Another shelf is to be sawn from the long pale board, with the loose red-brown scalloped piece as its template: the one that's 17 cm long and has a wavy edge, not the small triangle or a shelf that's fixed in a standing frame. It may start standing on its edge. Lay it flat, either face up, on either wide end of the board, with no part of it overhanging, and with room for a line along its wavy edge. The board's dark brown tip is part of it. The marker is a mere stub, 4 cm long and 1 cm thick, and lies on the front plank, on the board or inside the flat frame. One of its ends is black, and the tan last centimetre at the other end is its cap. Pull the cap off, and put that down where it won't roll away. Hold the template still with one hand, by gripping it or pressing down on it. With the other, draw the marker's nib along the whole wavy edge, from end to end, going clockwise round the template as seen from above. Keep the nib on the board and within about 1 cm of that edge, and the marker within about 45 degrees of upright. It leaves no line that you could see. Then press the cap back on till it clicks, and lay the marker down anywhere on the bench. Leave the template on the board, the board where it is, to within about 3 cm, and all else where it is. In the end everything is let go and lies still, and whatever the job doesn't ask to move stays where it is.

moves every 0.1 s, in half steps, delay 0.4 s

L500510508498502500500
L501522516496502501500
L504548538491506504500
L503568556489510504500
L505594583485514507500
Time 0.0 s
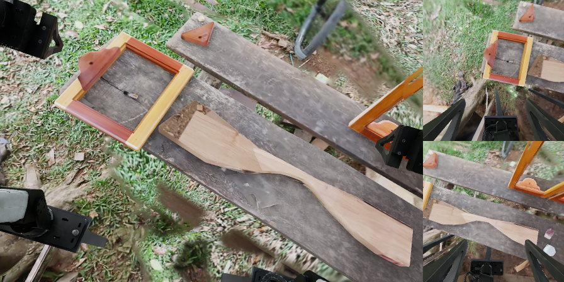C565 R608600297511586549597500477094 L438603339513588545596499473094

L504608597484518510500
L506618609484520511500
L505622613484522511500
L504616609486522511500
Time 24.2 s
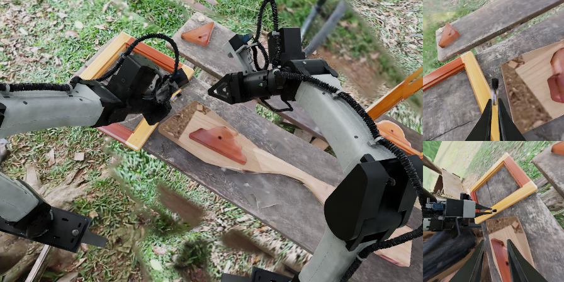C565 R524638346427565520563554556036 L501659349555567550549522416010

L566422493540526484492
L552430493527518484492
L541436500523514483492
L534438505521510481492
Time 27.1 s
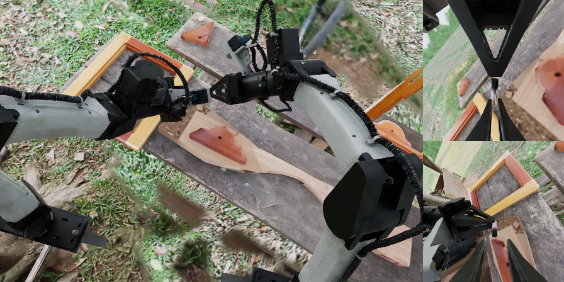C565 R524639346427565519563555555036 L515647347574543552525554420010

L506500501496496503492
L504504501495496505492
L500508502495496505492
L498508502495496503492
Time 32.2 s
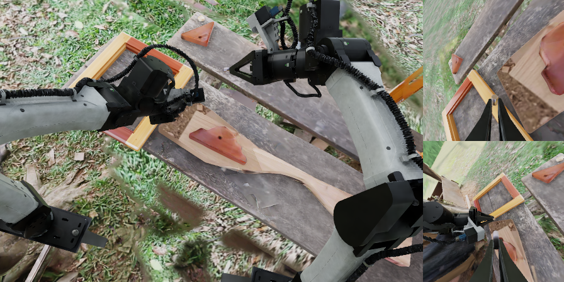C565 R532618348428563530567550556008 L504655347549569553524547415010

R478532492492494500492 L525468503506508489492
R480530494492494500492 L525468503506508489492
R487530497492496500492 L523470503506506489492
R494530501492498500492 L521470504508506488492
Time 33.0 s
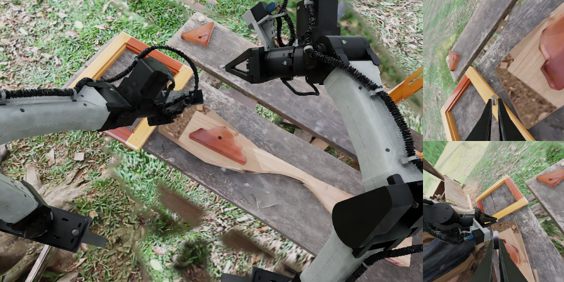C565 R529617347427562528565550558008 L504655347549570552524547415010

L502492500
L500496498
hold
hold
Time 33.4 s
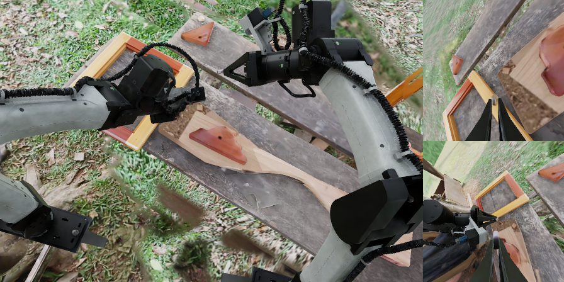C565 R529620347427563526565552556008 L505653348552567553525548416010

hold
hold
hold
hold
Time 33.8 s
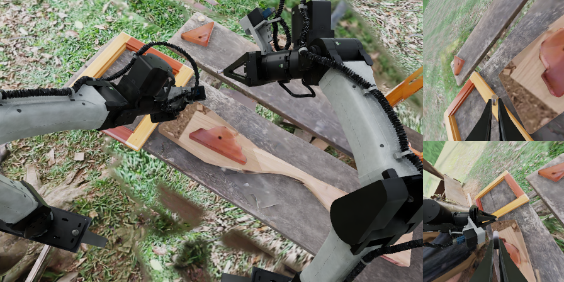C565 R529621347427564526565552556008 L506652347552566553525548416010

R507510503496506493492 L489504504495496503492
R511522504490510484492 L481506508489494506492
R526552505480522463492 L460512516476486513492
R538578506470534445492 L441520522465478517492
R552592506467544429492 L412536530446468525492
R566598503467550419492 L393560526429460531492
R575598499470550412492 L381582518415456536492
R584596499473548410492 L374596503406454538492
R581582496474538422492 L381606488409458533492
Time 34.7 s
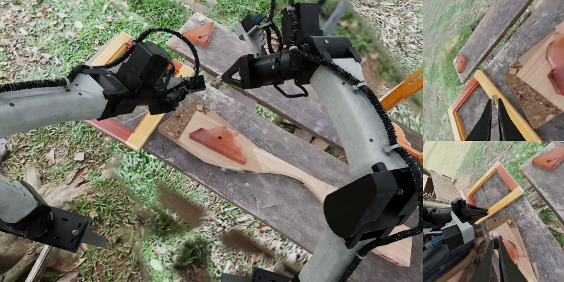C565 R530630348441577524577545545008 L501647353547570553530544415010

R580566494474530434492 L389608478414462528492
R576546491476522452492 L409612466427470523492
R569530488478518464492 L427610462440476518492
R562516483483514475492 L451602459456484513492
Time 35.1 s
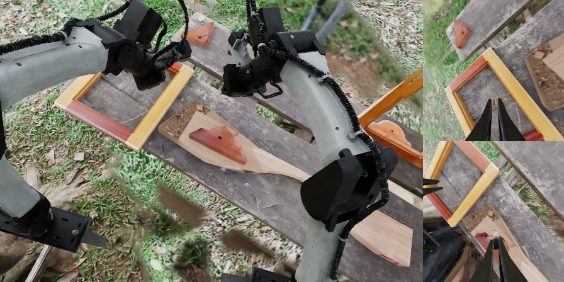C565 R535648350479596518596516525008 L485652365526590535547520414010

R556508486488512482492 L466594464465490509492
R550502486491512486492 L475584466473492506492
R547498490493510485492 L475584466475494505492
R543498489493510485492 L477578466476494505492
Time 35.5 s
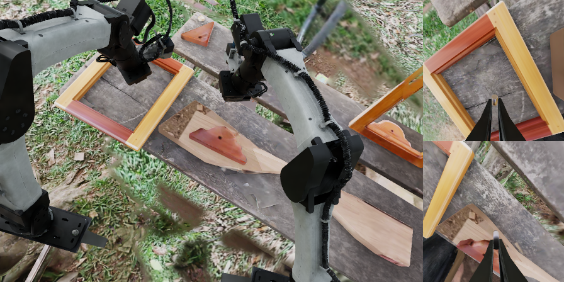C565 R538654350490599511598508520008 L477662365517596520554508416010

R538498486493508485492 L479570470478494504492
R536498488495508487492 L480564471478494504492
R535498491495508487492 L480560471479494506492
R533498491495508487492 L479558470479494506492
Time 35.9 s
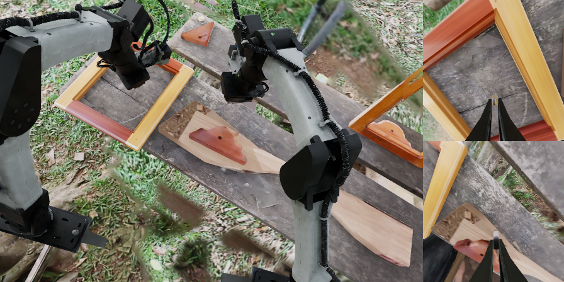C565 R540654350491599510598507518008 L476667364517597518555506417010

R527498492496506491492 L477556468477494507492
R516496497499502494492 L477554466477494507492
R504498501 L477554466477494507492
L477554466477494507492
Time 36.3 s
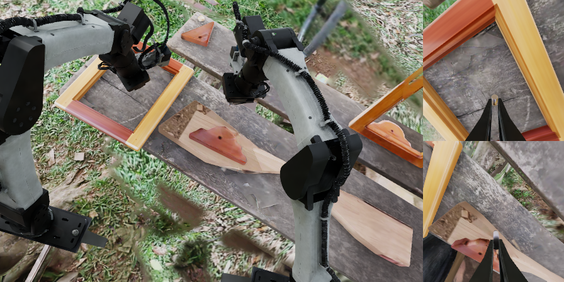C565 R543655349494599508599504516008 L476668365517597518555506417010

R496496503 L479546468479494506492
R496498503 L485528475485496505492
R496500501 L492508483492498502492
R496502501 L498500488
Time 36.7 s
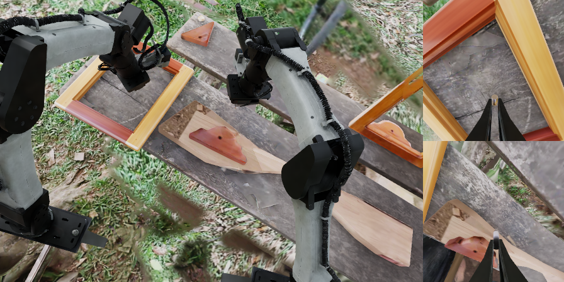C565 R545654348497600507599502514008 L475672364516598515555504417010

R496502501 L498500490
R496502501 L497498495
hold
hold
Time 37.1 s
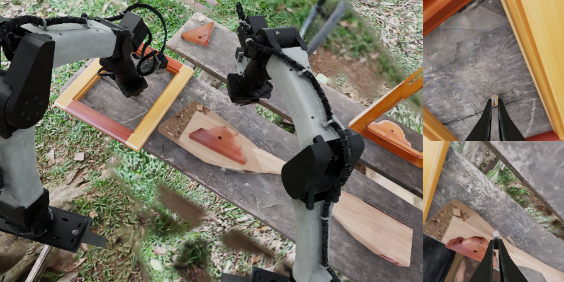C565 R545654349497600508599502514008 L474675362515598510557500418010

hold
hold
L500498500500500500522
L500498500500500500522
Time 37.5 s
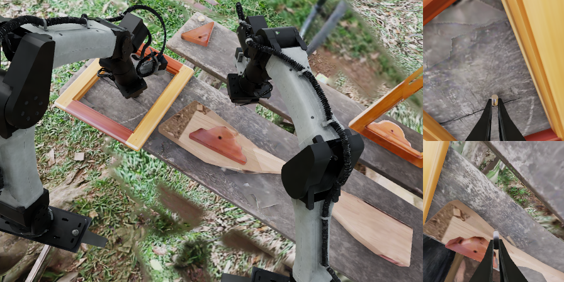C565 R545654349497600508599502514008 L473675361514599509557499418010

L500498500502500500517
hold
L501496504
L501494506
L501484506
L501472506
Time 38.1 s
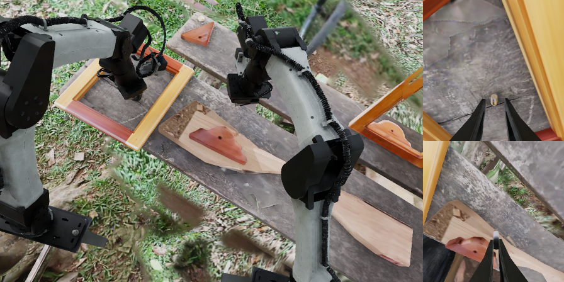C565 R545654349497600508599502514008 L473676360514599508557499418030

L501454506
L501436506
L509428502
L516428497508500498500
L525432474513492495510
L534434456519486494510
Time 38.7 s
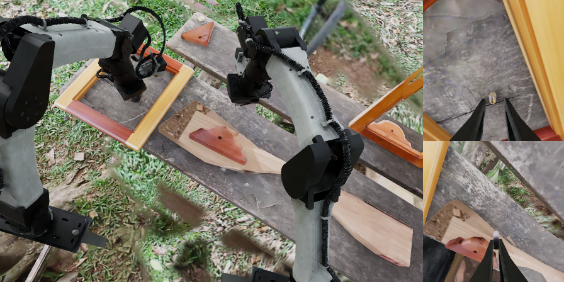C565 R545654349497600508599502514008 L473674359513599506557498418030

L549432429530476488512
L558432423541464481507
L565438429553452469508
L572440442561442457500
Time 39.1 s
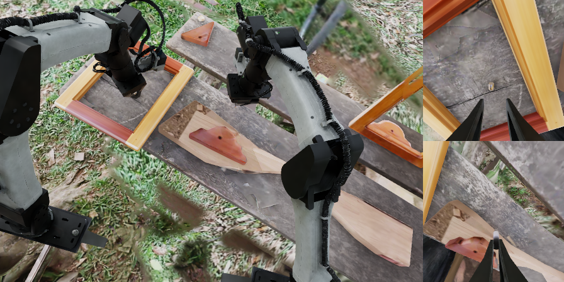C565 R545654349497600508599502514008 L474666355515598510559499420040

L584440454563442450500
L597436464562444446500
L616438470565450448500
L627444470565456450500
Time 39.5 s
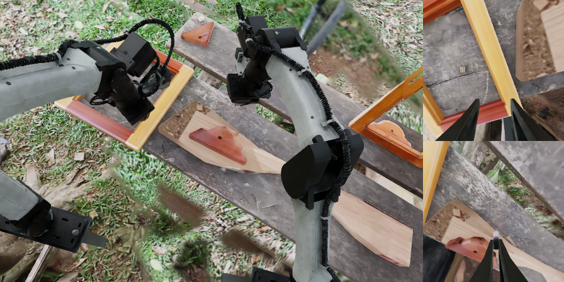C565 R545654349497600508599502514008 L482660335521594527570506428051

L636436466565460450500
L640430465565464450500
L634438475561466451500
L634434485556468446500
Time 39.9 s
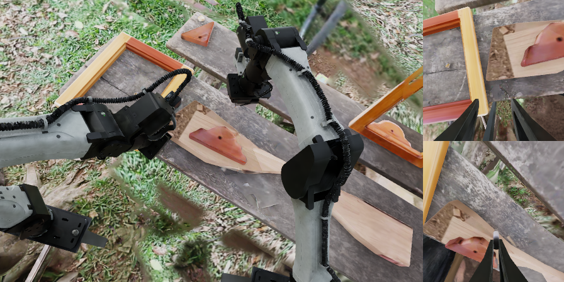C565 R545654349497600508599502514008 L498657320531580552579509440051

R482500493500496500492 L620432508548472445500
R467500486500492500492 L606432521541476449500
R436500474500484498492 L585434544530480457500
R404500461500478498492 L572436553523484465500
